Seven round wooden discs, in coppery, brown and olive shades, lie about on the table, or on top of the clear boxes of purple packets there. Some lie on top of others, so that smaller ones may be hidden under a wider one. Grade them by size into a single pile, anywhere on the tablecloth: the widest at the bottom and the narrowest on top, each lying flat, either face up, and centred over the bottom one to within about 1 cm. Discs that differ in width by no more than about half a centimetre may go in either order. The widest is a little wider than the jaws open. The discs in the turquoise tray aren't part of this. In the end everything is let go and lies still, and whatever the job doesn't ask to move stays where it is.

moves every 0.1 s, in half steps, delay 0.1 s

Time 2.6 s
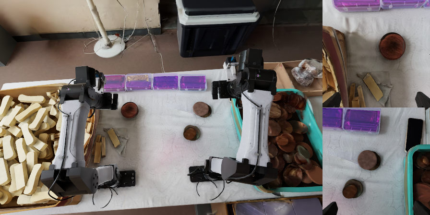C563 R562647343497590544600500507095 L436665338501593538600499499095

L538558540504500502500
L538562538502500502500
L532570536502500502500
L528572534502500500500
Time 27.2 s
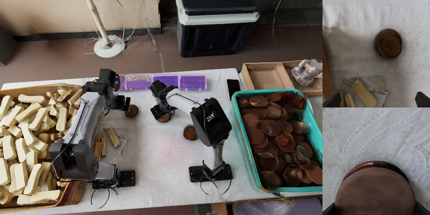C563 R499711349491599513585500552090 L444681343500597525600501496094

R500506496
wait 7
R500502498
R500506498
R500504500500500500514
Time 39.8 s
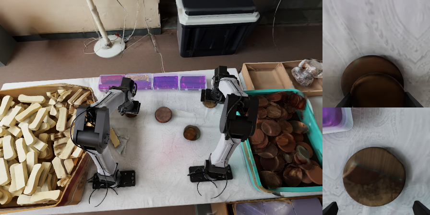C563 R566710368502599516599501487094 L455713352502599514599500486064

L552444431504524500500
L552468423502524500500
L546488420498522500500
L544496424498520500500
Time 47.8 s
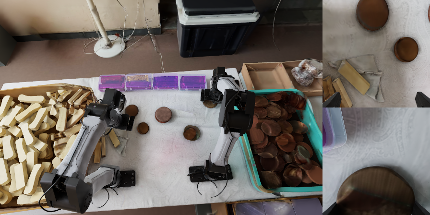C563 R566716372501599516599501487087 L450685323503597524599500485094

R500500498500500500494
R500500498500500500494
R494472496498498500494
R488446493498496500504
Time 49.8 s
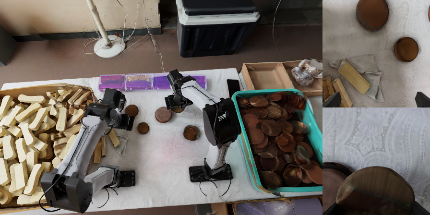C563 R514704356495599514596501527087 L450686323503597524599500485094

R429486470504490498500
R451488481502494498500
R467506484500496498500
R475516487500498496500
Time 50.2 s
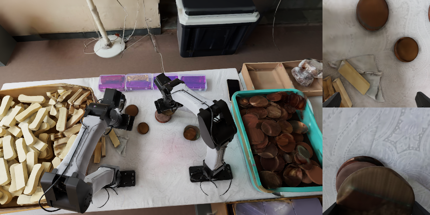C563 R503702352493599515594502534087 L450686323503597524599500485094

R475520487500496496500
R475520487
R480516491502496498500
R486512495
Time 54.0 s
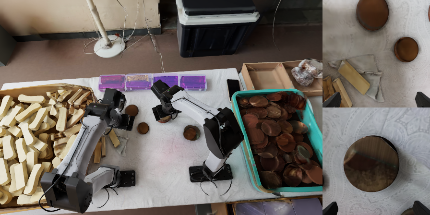C563 R504699341494599516593500537094 L450686323503597524599500485094

R571504450498494500500
R566494455502494502500
R564494457502492504500
R560500457502492504500
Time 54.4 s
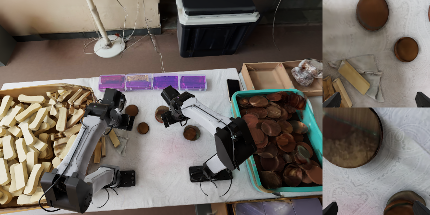C563 R517701333496599514593499537094 L450686323503597524599500485094

R558504457502492504500
R552506459502490504500
R546508464500492504500
R538506470500492504500
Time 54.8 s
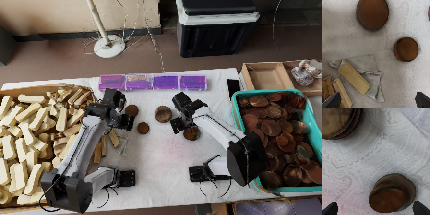C563 R527702326496599514592498538094 L450686323503597524599500485094

R527510475500492504500
R521512481500492506500
R515514485500492506500
R511510491502494506500
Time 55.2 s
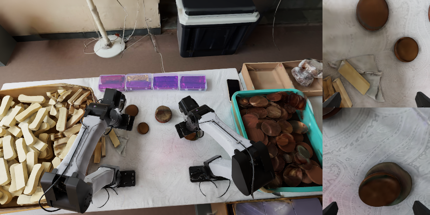C563 R532705322496599513592498539094 L450686323503597524599500485094

R506508492502494506500
R506506492502494506500
R506508492502496504500
R507508490502496504500
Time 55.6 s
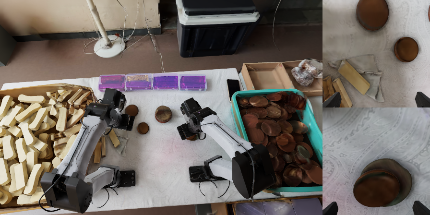C563 R533706321496599513591499540094 L450686323503597524599500485094

R502504494502496504500
R502500498502496504500
R500498500502496504500
R500498500502498504500
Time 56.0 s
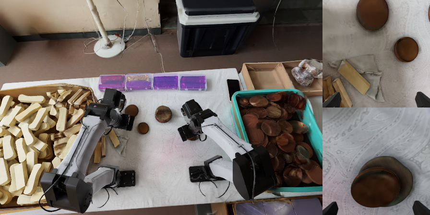C563 R534707321496599513591498541094 L450686323503597524599500485094

hold
hold
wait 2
R498498498
R498498498
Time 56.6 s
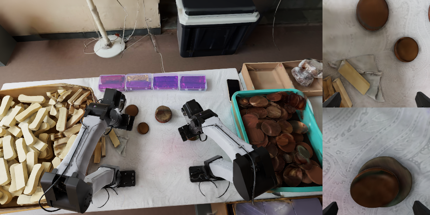C563 R534707321495599514591499541094 L450686323503597524599500485094

hold
hold
hold
R500510502
R500518504
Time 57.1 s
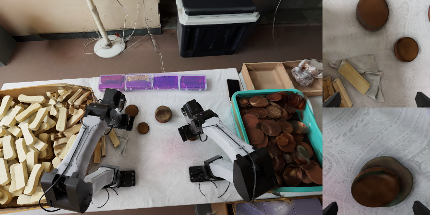C563 R534707321494599514591500542094 L450686323503597524599500485094

R500524504
R498520506
R496518508
R495518510
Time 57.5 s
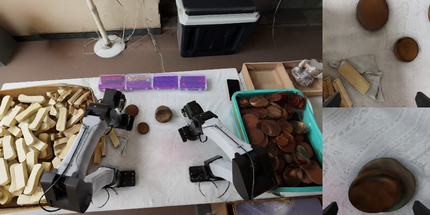C563 R534710321494599514591500542094 L450686323503597524599500485094

R495520510
R495522510
R496518508
R496512506
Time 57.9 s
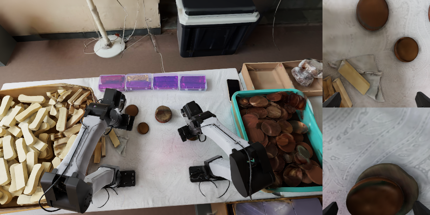C563 R534713322494599514591500542094 L450686323503597524599500485094

R498508504
R498506502
R500506500
R500506498
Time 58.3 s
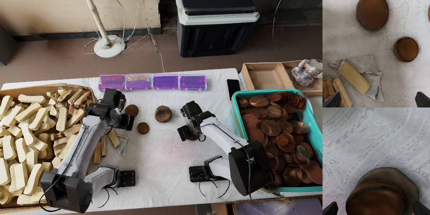C563 R533713323493599515591500542094 L450686323503597524599500485094

R500506498
R500506498
R500506498
R500506498
R500506498
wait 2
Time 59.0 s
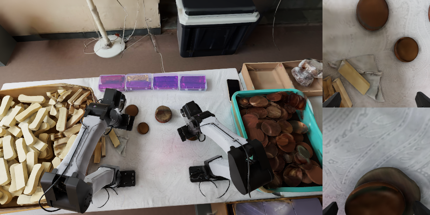C563 R533713322494599514591500542094 L450686323503597524599500485094

hold
R500500500500500500494
R500500500500500500494
R500500500500500500489
R500500500500500500489
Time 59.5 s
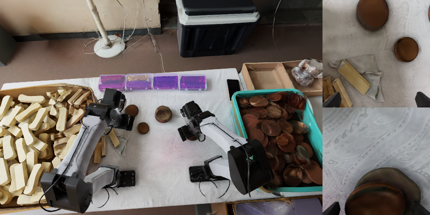C563 R533713322494599514591500542087 L450686323503597524599500485094

R500500500500500500489
R500500500500500500489
R500500500500500500489
R500500500500500500489
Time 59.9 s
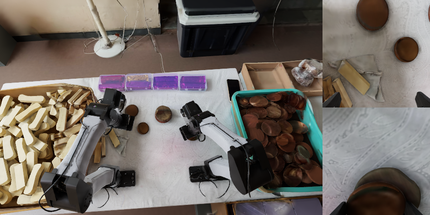C563 R533713322494599514591500542071 L450686323503597524599500485094

R500500500500500500489
R500500500500500500494
R500500500500500500494
R507476512500502500494
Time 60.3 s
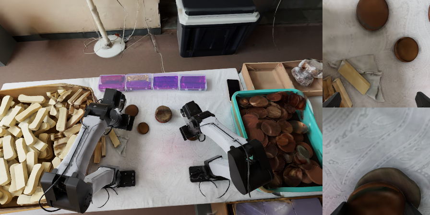C563 R533713322494599514591500542070 L450686323503597524599500485094

R513450525500506500504
R525444551502510500500
R533452566500512500500
R540470568496514500500
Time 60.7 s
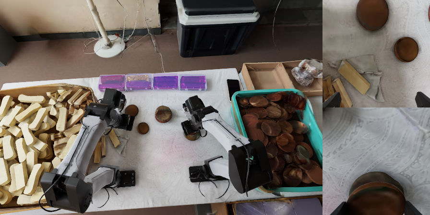C563 R537707330494598517593500536071 L450686323503597524599500485094

R528482544496508500500
R525488549500508500500
R529494558500510500500
R532496572500512500500
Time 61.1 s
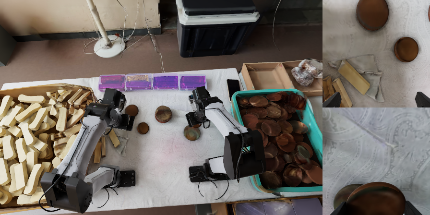C563 R542707338496599514596500529071 L450686323503597524599500485094

R527494564504510500500
R517502551506508500500
R514510543506506500500
R514516541504508500500
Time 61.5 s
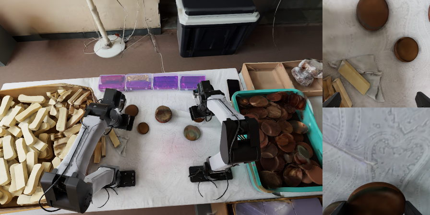C563 R546709345497599513597500523071 L450686323503597524599500485094

R512514541506508500500
R508506538508506500500
R506502536508506500500
R504496530506504500500
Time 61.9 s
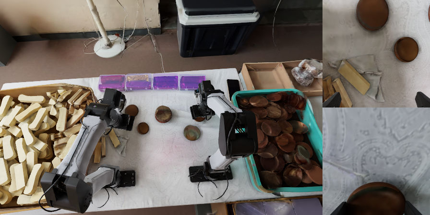C563 R548712348497599513598500520071 L450686323503597524599500485094

R503498524506504500500
R501502518506504500500
R501506516
R501512512
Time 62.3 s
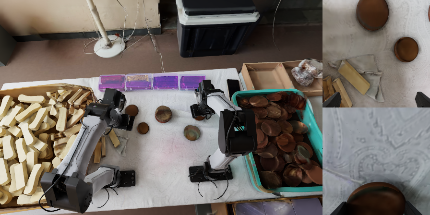C563 R548713350497599515598500520071 L450686323503597524599500485094

R502512506
R502508502
R502504502
R502502502
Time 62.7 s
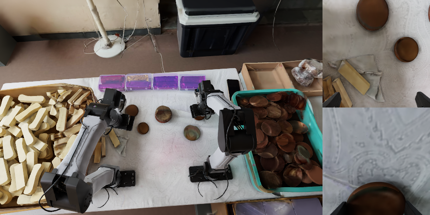C563 R548715351497599515598500520071 L450686323503597524599500485094

hold
hold
hold
hold
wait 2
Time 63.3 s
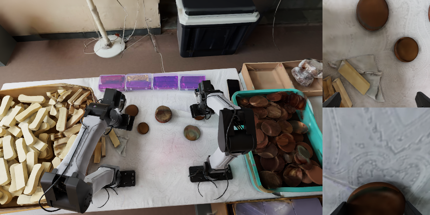C563 R548715351497599516598500519071 L450686323503597524599500485094

R502504500
R502506500
R502506500500500500524
R502504500500500500524
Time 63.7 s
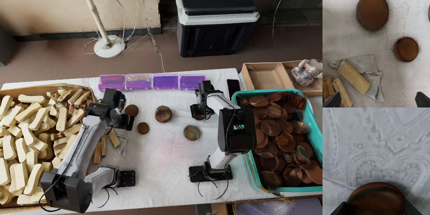C563 R548715351497599515598500518079 L450686323503597524599500485094

R500502502500498500515
hold
hold
hold
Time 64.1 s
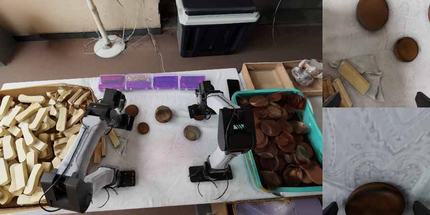C563 R549716351497599515598500518094 L450686323503597524599500485094

R500462498
R500424496
R491416474502496500500
R483420447504492500500
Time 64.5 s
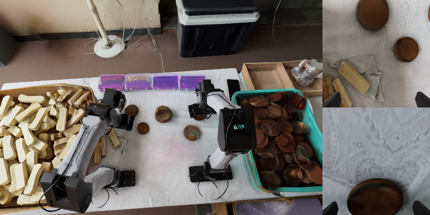C563 R548710351497599516598500518094 L450686323503597524599500485094

R481448437500492500500
R476476421496488500500
R475492413494488500500
R473494410496486500500
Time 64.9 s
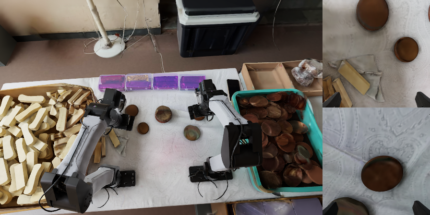C563 R546705341496599516597500523094 L450686323503597524599500485094

R472492416500486500500
R474494425500488500500
R478500431500490500500
R483500443500494500500
